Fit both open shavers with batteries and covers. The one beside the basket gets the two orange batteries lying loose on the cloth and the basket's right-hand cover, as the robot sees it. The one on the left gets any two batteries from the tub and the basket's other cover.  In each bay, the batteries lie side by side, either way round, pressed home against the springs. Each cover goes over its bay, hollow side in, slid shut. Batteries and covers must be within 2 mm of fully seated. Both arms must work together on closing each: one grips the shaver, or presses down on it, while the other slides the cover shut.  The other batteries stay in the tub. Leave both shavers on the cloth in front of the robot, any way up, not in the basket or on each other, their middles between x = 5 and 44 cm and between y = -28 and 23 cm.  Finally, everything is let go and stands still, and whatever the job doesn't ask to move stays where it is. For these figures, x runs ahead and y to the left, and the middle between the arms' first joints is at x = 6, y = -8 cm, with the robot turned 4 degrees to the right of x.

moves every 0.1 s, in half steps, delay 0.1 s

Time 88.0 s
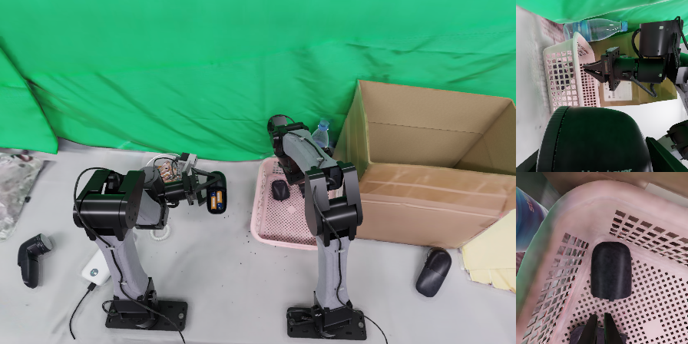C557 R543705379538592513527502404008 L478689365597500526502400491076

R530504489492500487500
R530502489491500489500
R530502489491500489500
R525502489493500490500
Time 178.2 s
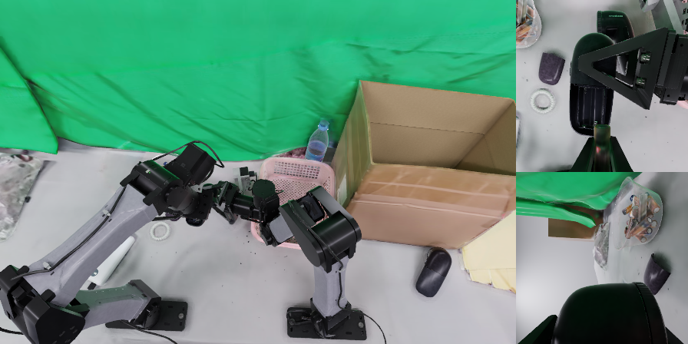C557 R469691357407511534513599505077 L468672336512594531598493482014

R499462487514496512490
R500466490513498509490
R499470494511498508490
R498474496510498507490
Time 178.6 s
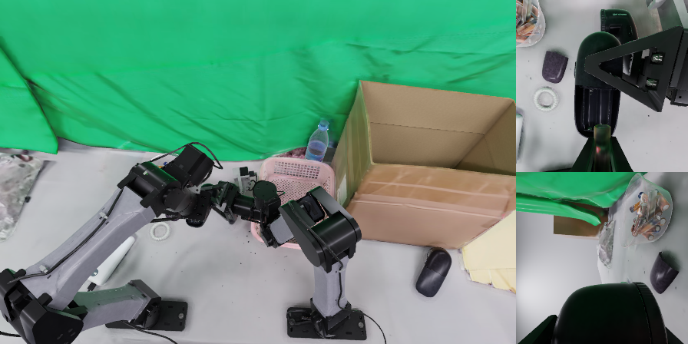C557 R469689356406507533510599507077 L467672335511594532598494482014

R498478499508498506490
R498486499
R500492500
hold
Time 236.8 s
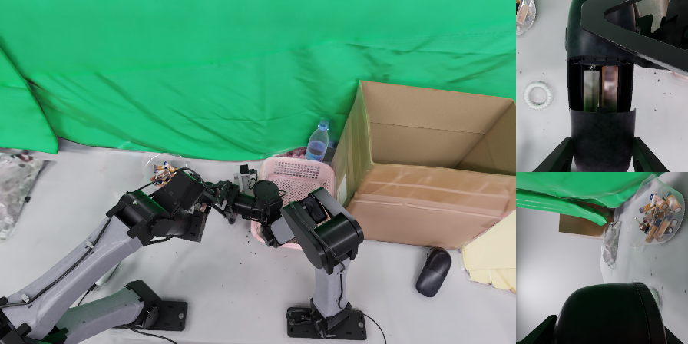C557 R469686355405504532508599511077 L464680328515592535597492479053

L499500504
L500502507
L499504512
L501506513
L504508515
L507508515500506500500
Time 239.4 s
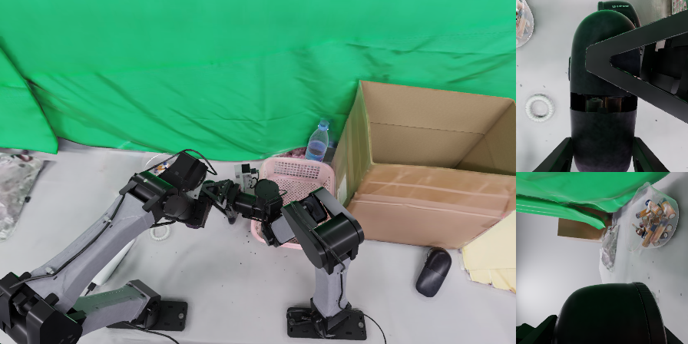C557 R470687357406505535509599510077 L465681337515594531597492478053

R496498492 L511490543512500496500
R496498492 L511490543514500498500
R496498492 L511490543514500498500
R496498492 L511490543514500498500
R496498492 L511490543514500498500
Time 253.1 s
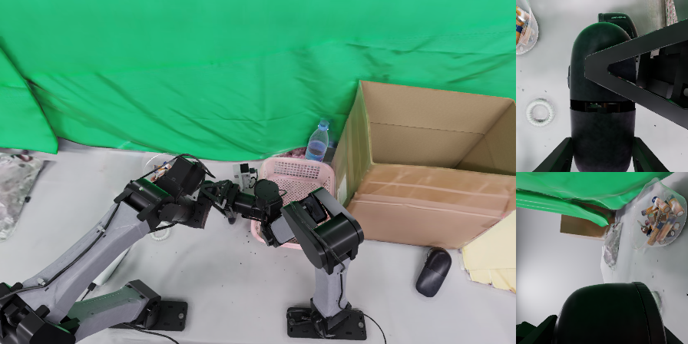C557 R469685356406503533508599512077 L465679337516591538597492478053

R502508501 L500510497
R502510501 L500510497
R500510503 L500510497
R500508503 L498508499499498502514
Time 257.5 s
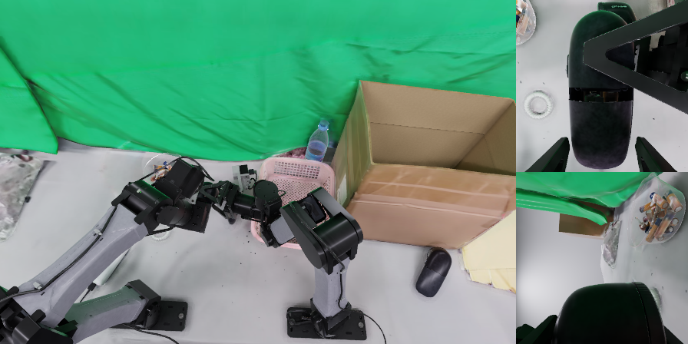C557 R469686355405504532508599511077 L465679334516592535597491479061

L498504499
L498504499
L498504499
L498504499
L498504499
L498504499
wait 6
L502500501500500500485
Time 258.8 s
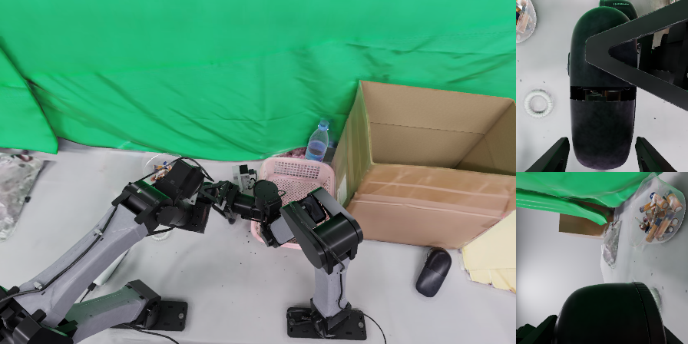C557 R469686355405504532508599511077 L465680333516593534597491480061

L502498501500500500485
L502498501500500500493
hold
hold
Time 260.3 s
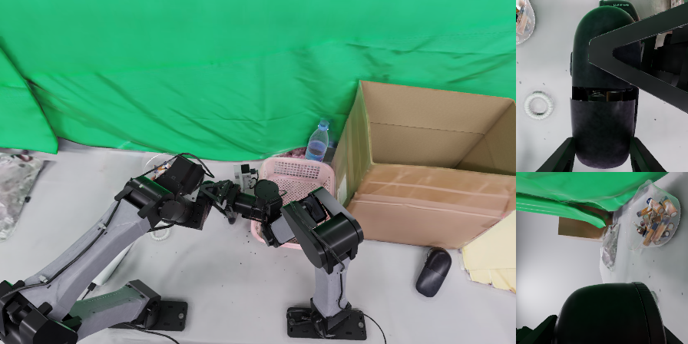C557 R470687357406505534509599510077 L465680335516593532597491479050

R497498493 L510492534508502499500
R496498492 L510492531510502500500
R494498491 L510492531510500500500
R494496491 L510492531510500500500
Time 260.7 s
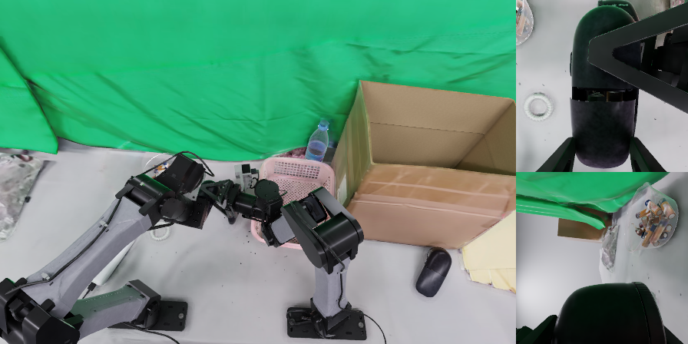C557 R470687357406505535509599510077 L465680336516593532597490478050

R496496492 L510492531510500500500
R496496492 L509492529510500500500
R494496491 L507492527511500498500
R496496492 L507492527511500498500
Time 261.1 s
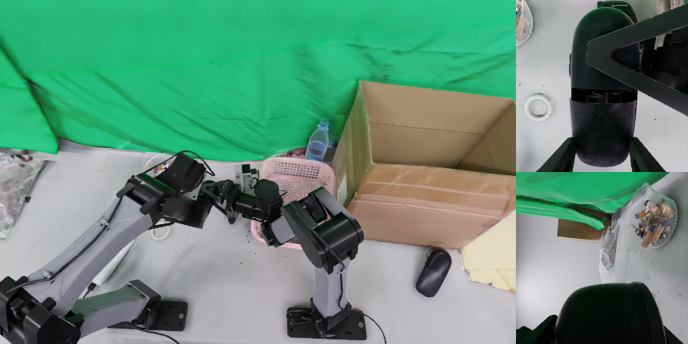C557 R470687357407505535509599510077 L465680336516594531597491478049

R496496492 L507492527511500498500
R496496492 L507492527511498498500
R496496492 L506492526510498497500
R496496492 L506492526510498497500
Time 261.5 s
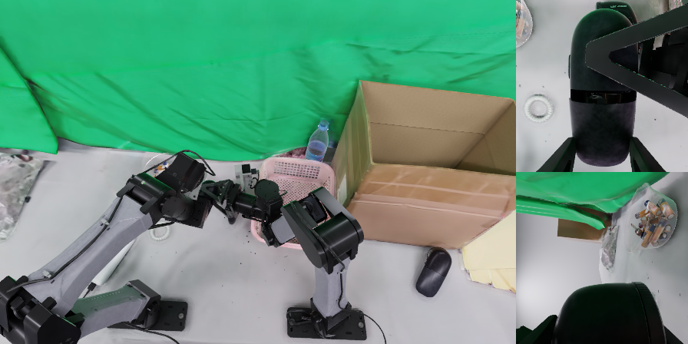C557 R470687357406505535509599510077 L465680336517593532597491477049

R497496493 L504494522508498499500
R497496493 L505494521508498499500
R497496493 L505494521508498499500
R497496493 L505494521508498499500
R497496493 L505494521508498499500
R496496495 L505494521508498499500
R496496495 L505494521508498499500
R496496495 L505494521508498499500
R496496495 L505494521508498499500
R496496495 L505494521508498499500
R496496495 L504498515502498501500
R498496496 L503504507496500502500
R498498496 L502508504493500503500
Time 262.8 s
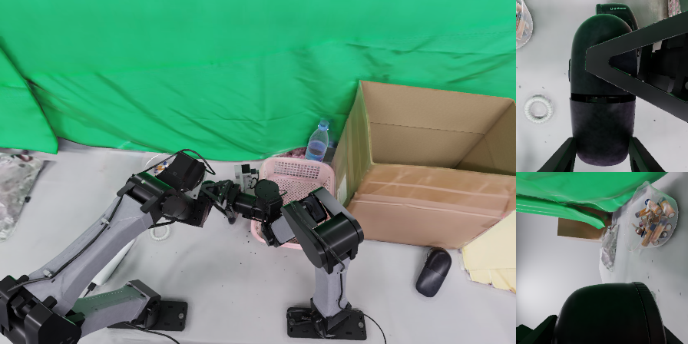C557 R470687357406505535509599510077 L465680337516594531597491477048

R498496496 L502510501490500503500
R500498497 L502516501490500503500
R498498499 L500516503492500501500
L501514508497500500500
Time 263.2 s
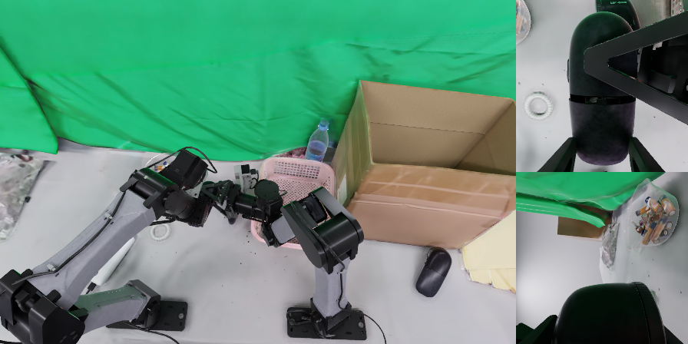C557 R470687356406505534509599509077 L466680336515595528597491477048

R497494500 L504512515
R497494500 L505510521502500501500
R497494500 L504508525504500501500
R497494500 L505506531506500499500
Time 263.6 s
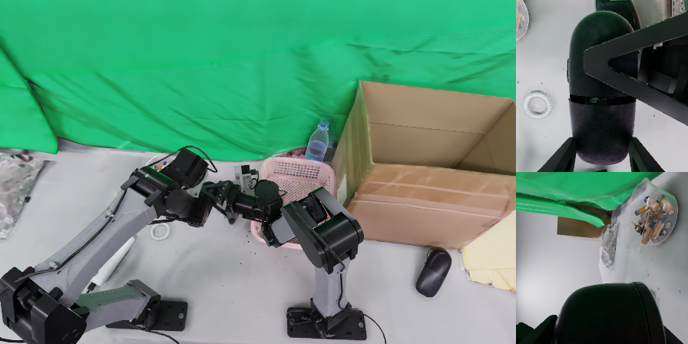C557 R470687356406505534509599509077 L466680336515595526597491478048

R497494500 L507504535508500499500
R497494500 L507504535508498499500
R498494499 L508504533510498500500
R498494499 L508504533511498498500
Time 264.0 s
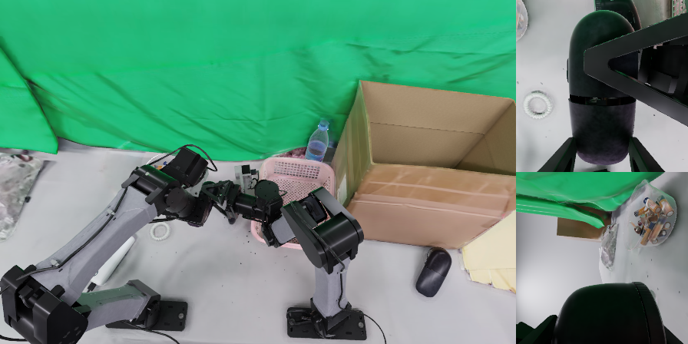C557 R470688357406505534509599509077 L466680336515595526597490477048

R497494498 L508504533511498498500
R497494498 L508504533511498498500
R498494499 L507504532511498498500
R498494499 L508504533511498498500
R497494498 L508504533510498500500
R497494498 L508504533510498500500
R497494498 L507504532511498498500
R498494499 L508504533511498498500
R498494499 L508504533511498498500
R497494498 L508504533511498498500
R497494498 L507502525510498500500
R497494498 L507500517510500500500
R498494499 L506500512508500499500
R497494498 L504502508507500500500
R497494498 L504502508507500500500
R498494499 L503500502507500500500
R498494499 L501500496507498500500
R498496499
L497502493
R501502506 L497504490503498502500
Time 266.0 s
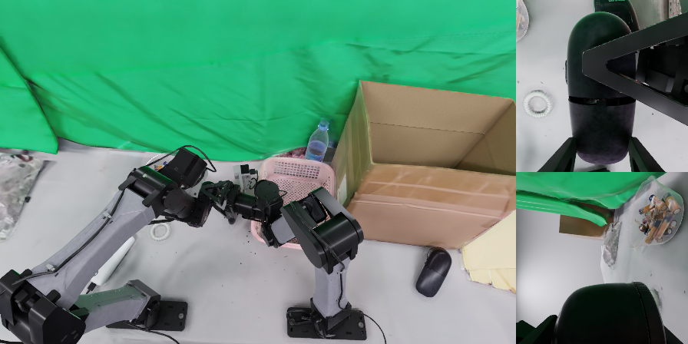C557 R469686355405504532508599511077 L465679336516595527597490477048

R505504511498506499490 L497506490
R506506512498506499490 L497508493
R505506513498506499490 L497508493
R505506513498506499490 L497510493
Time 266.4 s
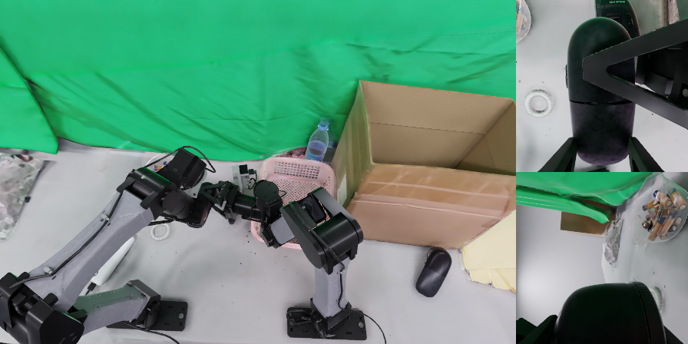C557 R469686355405503531507599512077 L465679335516595528597490477047

R505506511498506499490 L497510493
R505506511498506499490 L497510493
R505506511498506499490 L497510493
R505506511498506499490 L497510493
R505506511498506499490 L497510493
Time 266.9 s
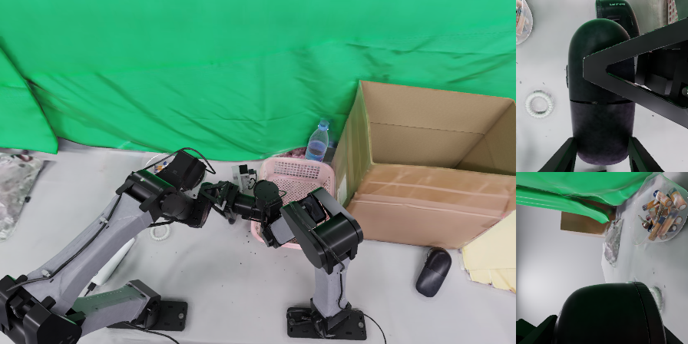C557 R469686355405503531507599512077 L465679335516594530597491478047

R505506511498506499490 L497510493
R505506511498506499490 L497508493
R503504510 L497508493
R503504510 L499508492
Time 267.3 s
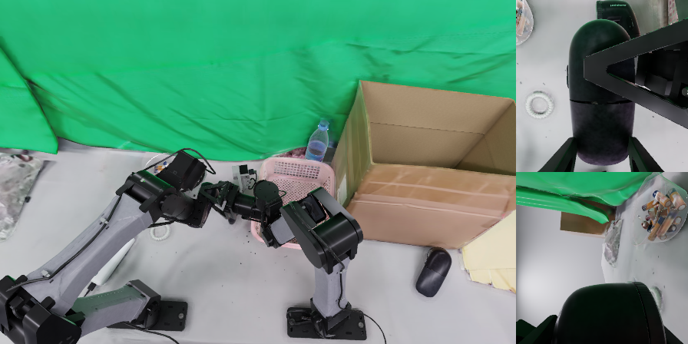C557 R469686355405503531507599511077 L465679335516594530597491478047

R503504510 L499508492
R503504507 L499508492493500503500
R503502507 L499506492494500501500
R503502507 L497506490494500501500
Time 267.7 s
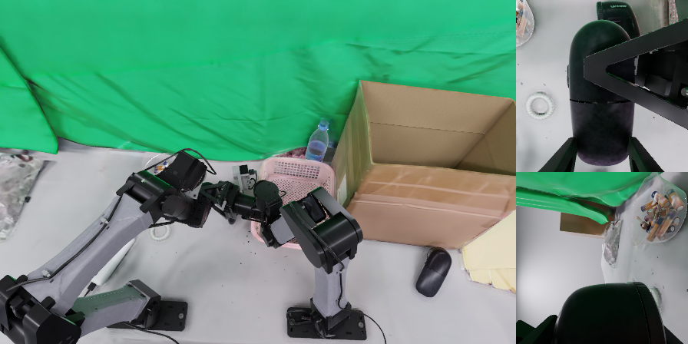C557 R469686355405503532507599511077 L465679336515594531597491478047

R503502507 L497506490494500501500
R503502507 L499506492494500501500
R502502504 L499506492
R502500504 L499504492
R502500504 L499504492
L499504492
L499502494
L499502494
L499502494
L499502494
L499502494
L498502496
L499502494
L498502496
L498502496
L498500496
L498500496
L500500497500500500514
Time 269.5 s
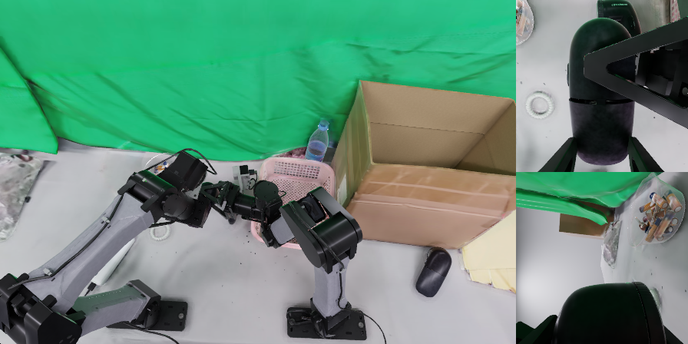C557 R469687355405504532508599511076 L465679336515594530597491478047

L500500500500500500512
L502496504503500500506
R500508500 L509482519511500495500
R501510498 L513474524515500493500
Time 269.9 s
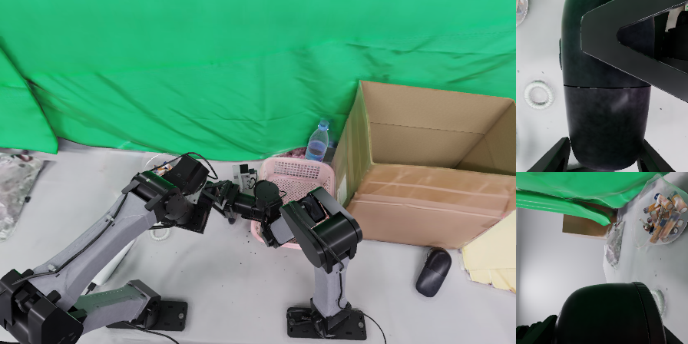C557 R469685356405502532505599511077 L464683332512597523597494478059

R501510498 L513470526516498492500
R500510497 L513470526516498492500
R500510497 L514470529516498492500
R501510498 L514470529517498490500
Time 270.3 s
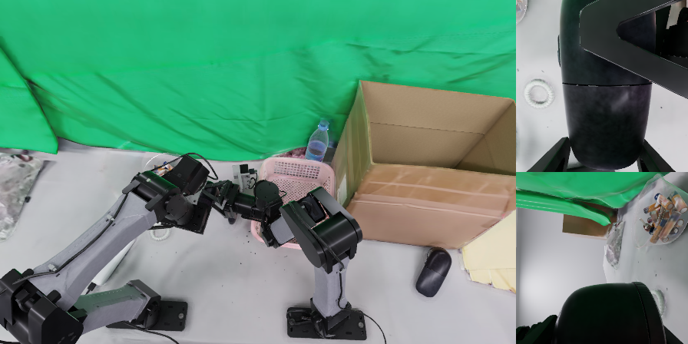C557 R469685356405502532506599511076 L464683332511597523597494478059

R500510500 L514468529517498490500
R501508498 L515468530519498491500
R500506500 L513468526517498490500
R500502500 L513470526516498492500
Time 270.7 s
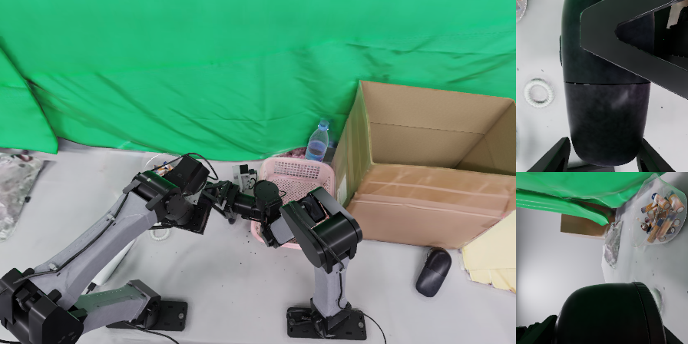C557 R469686355405503532507599511076 L464683332511597522597494478059

L511472525516500492500
L509480519512500494500
L504488512508500496500
L503496507
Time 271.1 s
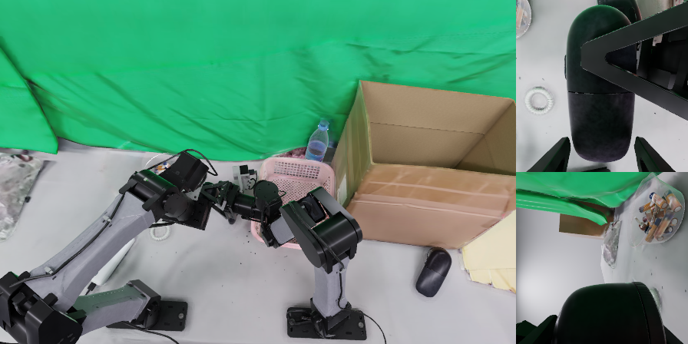C557 R469687355405504532508599510076 L465680334514595528597492478059

hold
hold
hold
hold
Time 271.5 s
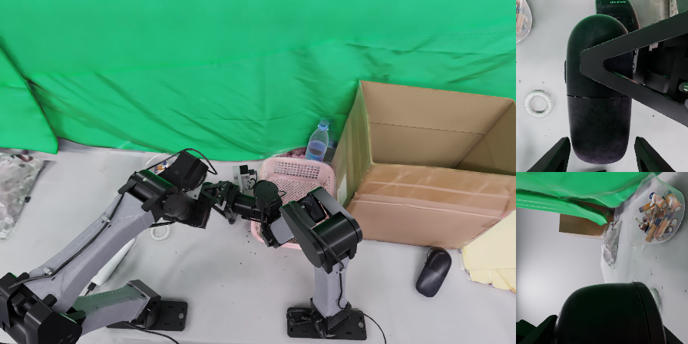C557 R469687355405504532508599510076 L466679335515594529597491478059

hold
L497502500500500500486
L496504502500498500486
L496506502500498500492
L499506502
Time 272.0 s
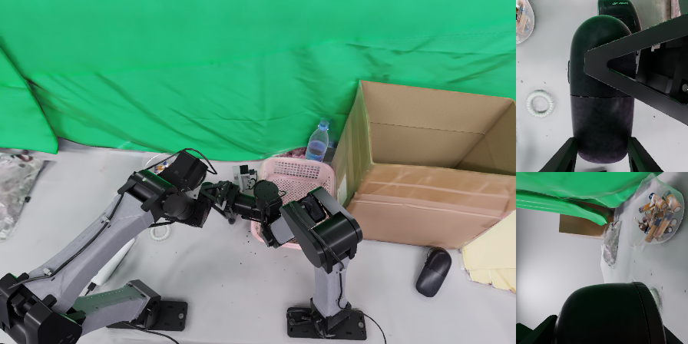C557 R469687356405504532508599510076 L465679335515594530597492479046

L499506502
L499506502
L500506507
L500506510
L501504516
L503504520
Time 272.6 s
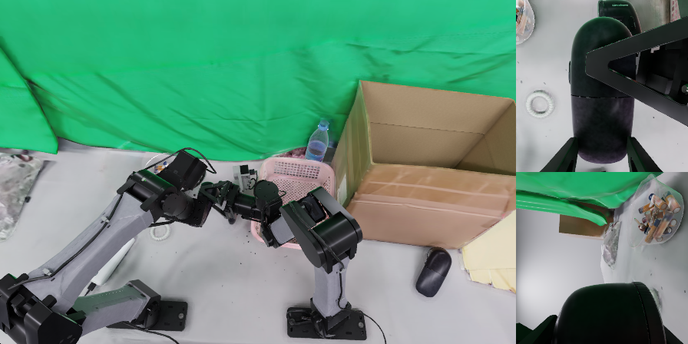C557 R469687356406504533508599510076 L465679336515594530597491479045

L504504522499502502500
L506502526
R498498496 L504502522
R499498494 L504502518
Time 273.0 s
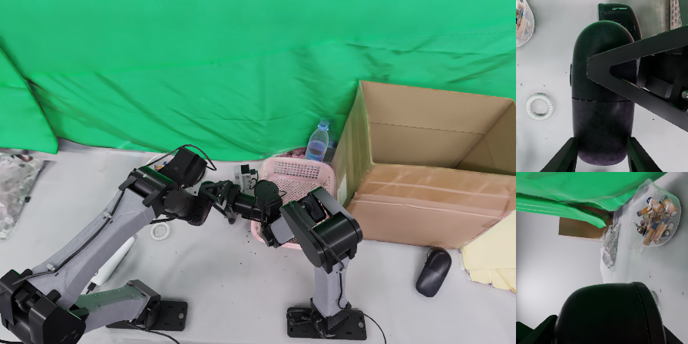C557 R469687357406504534508599510076 L465679337515594529597491479045

R499496494 L502504514
R499496494 L504504512
R499498494 L504504512
R499498494 L504504512
R497498493 L502504511
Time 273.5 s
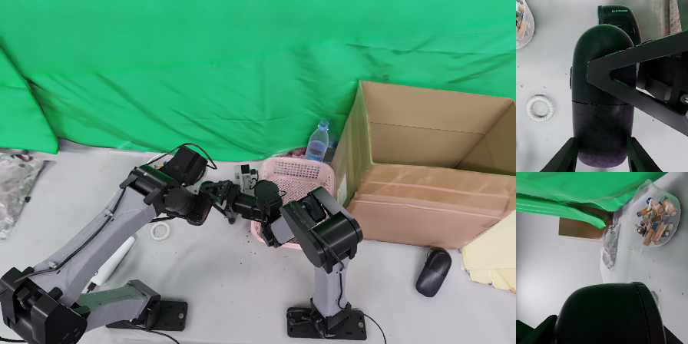C557 R470687357406504534508599510076 L466679338515594529597491478045

R497498493 L503504510
R496496492 L501502508
R496496492 L501502508
R496494492 L503500507
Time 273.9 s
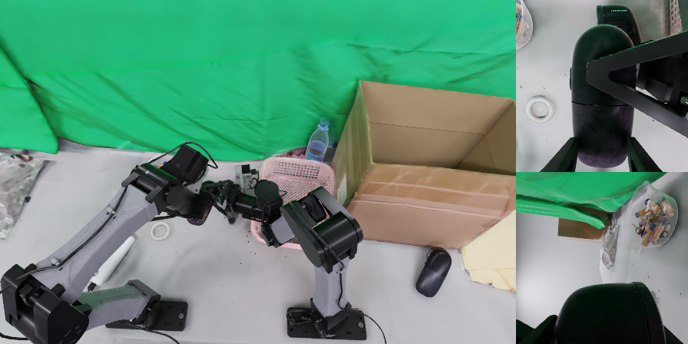C557 R470687357406505535509599509076 L466679338515595528597491478045

R496494492 L501500506
R496494492 L501500506
R496494492 L501500506
R497494493 L501500506
R497494493 L501500506
R497496493 L501500506
R496496495 L501500506
R496496495 L501500506
R496496495 L501500506
R496496495 L501500506503500500525
R496496495 L501500506503500500525
L498500499499502502513
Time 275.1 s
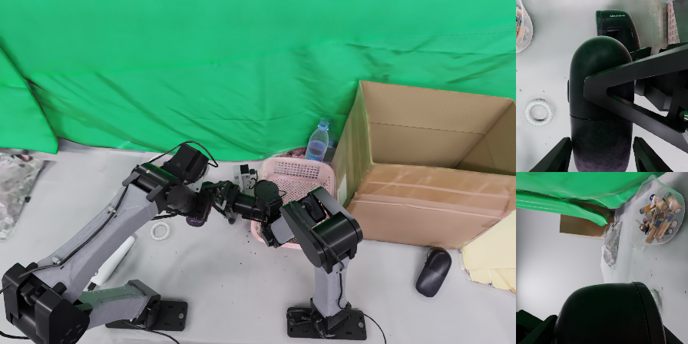C557 R469686355405503532507599511076 L466679340516594530597490478063

R508510513498506496490 L499500492
R506512512498506496490 L499500492
R506512512498506496490 L499500492
R506512512498506496490 L499488492
R506512512498506496490 L499476492
R506512512498506496490 L491452491
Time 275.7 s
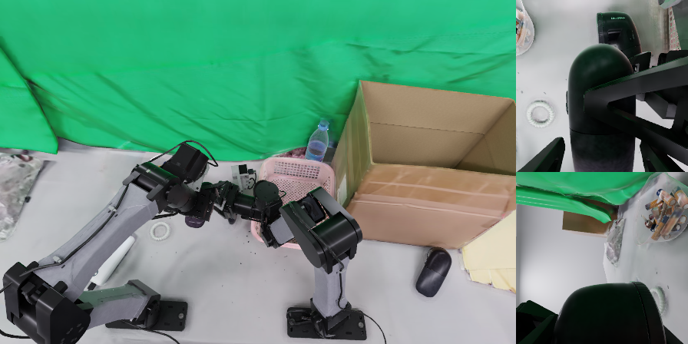C557 R468685355405502530505599512076 L466679340516594530597491478070

R506510512498506496490 L483432490
R505510511498506496490 L453438484499504502500
R504510508495504497490 L428456473498508503500
R504510508495504497490 L414480456493512507500
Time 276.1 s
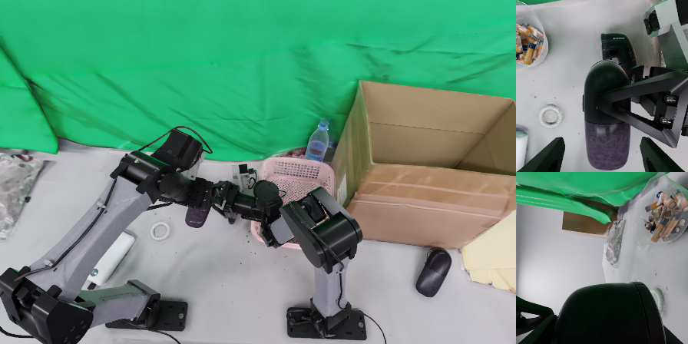C557 R469685355405502531506599513076 L463669344516592536597491478070

R502512501490506490490 L415478444491518506500
R497514493486506482490 L419476442492522504500
R495512489483508478490 L425476444490524503500
R493520485480508473490 L430476443492526501500
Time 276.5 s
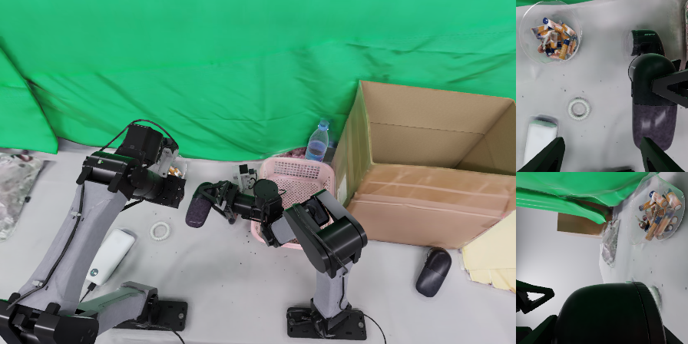C557 R469685355405507532510599510076 L447665343512592537598495479070

R493534485476508468490 L435474444493528500500
R497542490474508464490 L440474443493528500500
R497540493477508464490 L445474443494530498500
R499536492478508462490 L448474446493532495500
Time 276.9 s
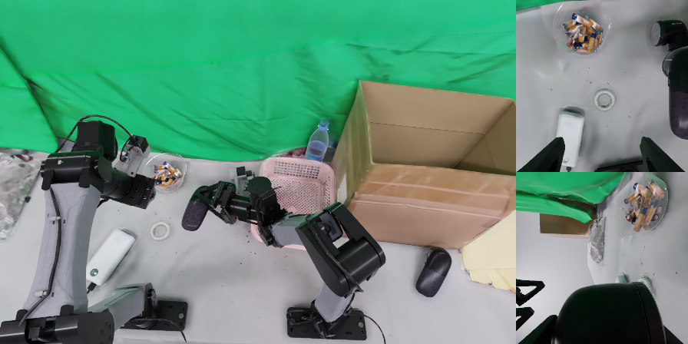C557 R468686352408521533523597501076 L431661341510592538597500475070

R498534489479508463490 L453478449492530494500
R499536484480506456490 L484490457490528490500
R500538480479504451490 L518498461491526489500
R502538477479502446490 L537502465490520486500
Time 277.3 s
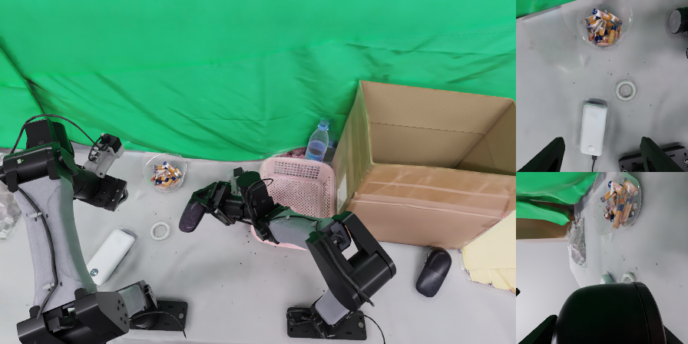C557 R467689350414540533540591493076 L419657339509592538595504469070

R506540475479502443490 L536502467490512486500
R511546471481500440490 L532500469490508486500
R512548469481498437490 L531500470490506486500
R515552469482496436490 L527500473492504487500
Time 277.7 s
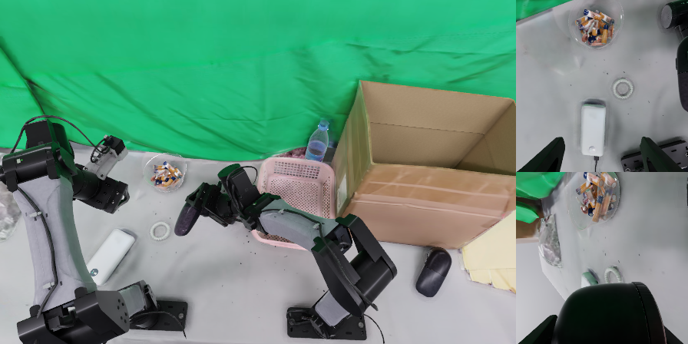C557 R465689348426560530560579489076 L421657338513592537593502463070

R516560467480496434490 L521500478494502491500
R522574466480494432490 L513500482495500494500
R526580464479492429490 L506500487
R527574465482490428490 L503498492
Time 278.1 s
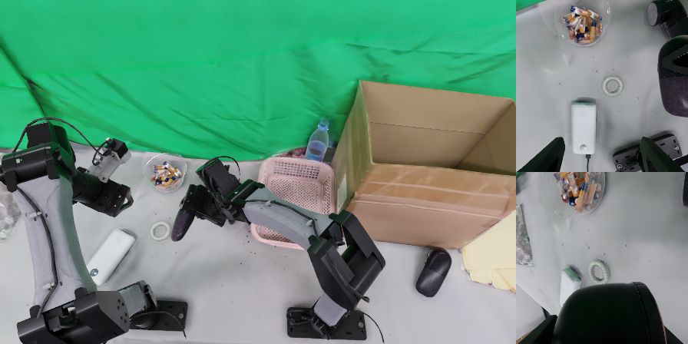C557 R463690345441577525578562489076 L424658335518593533592496462070

R527568465484488430490
R532564466485488431490
R534564466487486429490
R539564466487484429490
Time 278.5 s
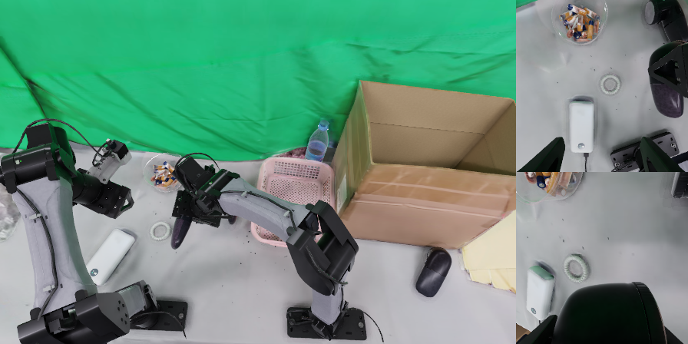C557 R461693342461590519591540494076 L424658334518593533592496462070

R540562467488484427490
R543568464488486435490
R544576463489488440490
R546584469489494453490
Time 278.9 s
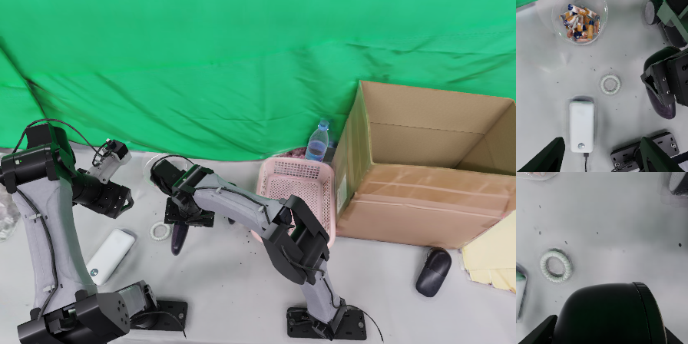C557 R460697340481597516598519502076 L424657334518593533592496462070

R545584478489498463490
R541576487493500473490
R540572489493502475490
R538576488491502474490
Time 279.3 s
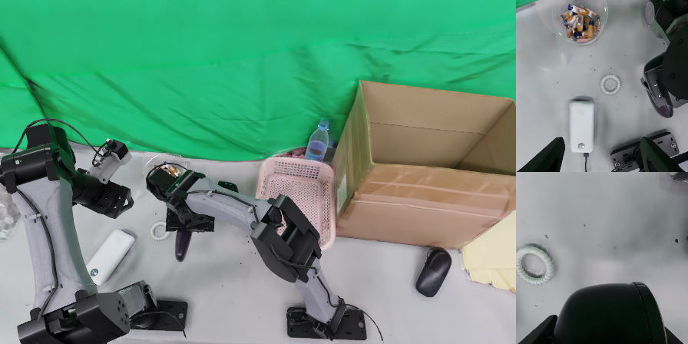C557 R461702338488598514599511505076 L424657334518593533592496462070

R535572493492502477490
R535574493492502477490
R536570491492502477490
R535570488492502477490
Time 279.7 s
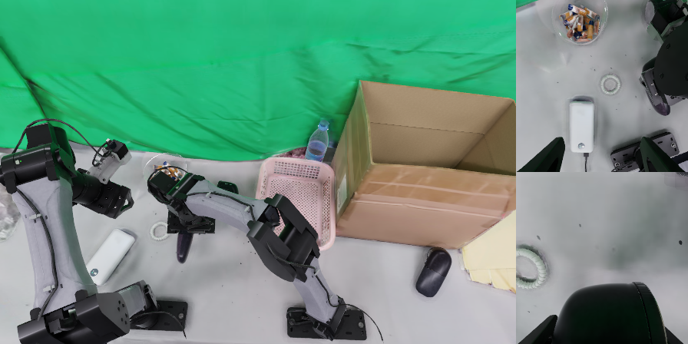C557 R461705338489598514599510505076 L424657334518593533592496462070

R535570488493502478490
R536570487492502477490
R536564487492502477490
R536558487491502479490
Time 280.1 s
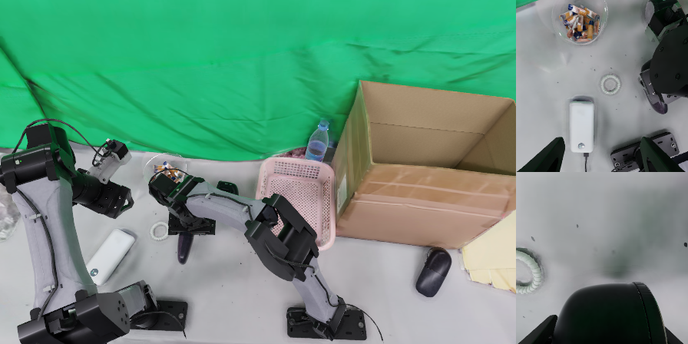C557 R461708338489598514599510505076 L424657334518593533592496462070

R536556487491502479490
R538554485492502477490
R538554485492502477490
R538554485492502477490
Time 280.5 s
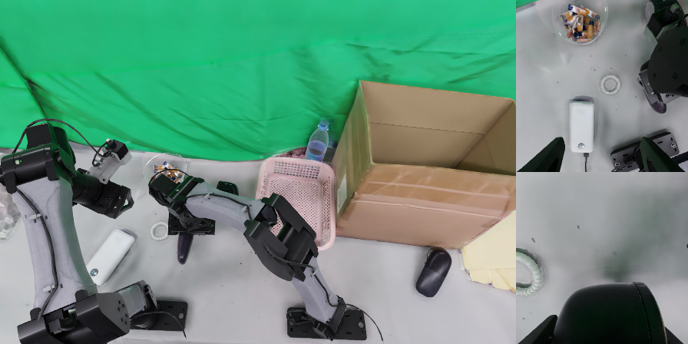C557 R461709338489598515599510505076 L424657334518593533592496462070

R536548487492504480490
R525530489495502487490
R516508494497502493490
R510500497
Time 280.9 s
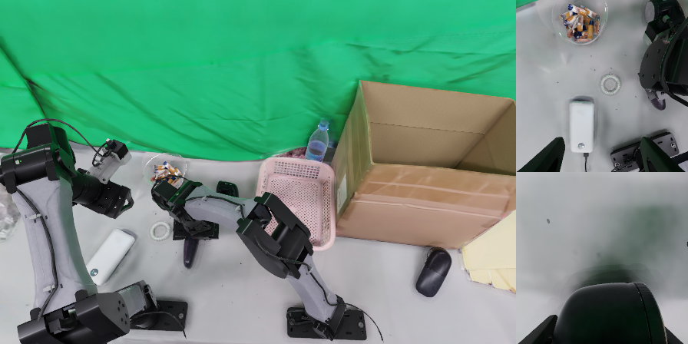C557 R464715337496599512600503505076 L424657334518593533592496462070

R510500497
R508500496
R508500496
R508500496
R508500496
R508500496
R508500496
R507500497
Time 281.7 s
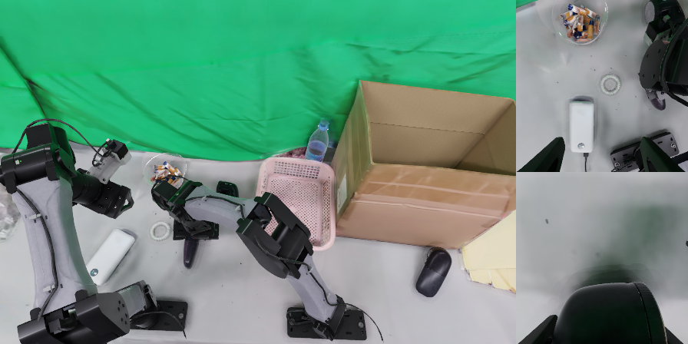C557 R464715337496599512600503504076 L424657334518593533592496462070

R507500497
R504500498
hold
hold
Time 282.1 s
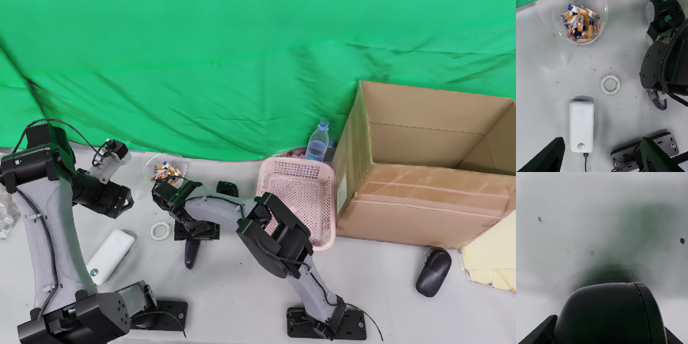C557 R465715337498599512600502504076 L424657334518593533592496462070

R500498500500500500517
R498498499500500500517
R498500499500500500515
R493498503
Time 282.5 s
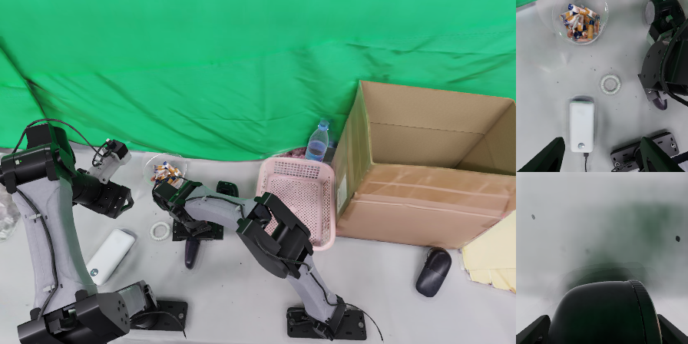C557 R466715336500599511600500504091 L424657334518593533592496462070

R491498506
R489498505
R489492502
R489486502
R488466499
R490446497501498506500
R490428497
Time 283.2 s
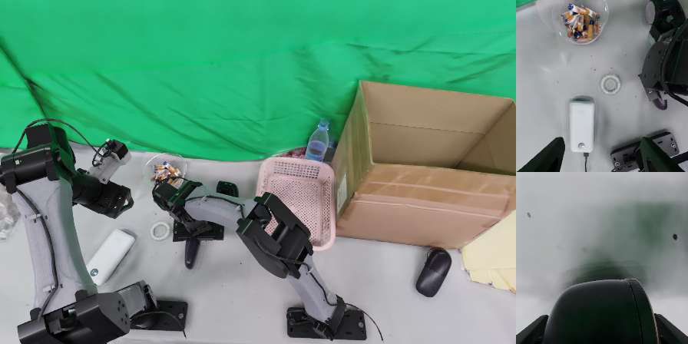C557 R467715336501599510600499504091 L424657334518593533592496462070

R488412496503500507500
R491388491504500508500
R498368486504500508500
R521362473519500508500
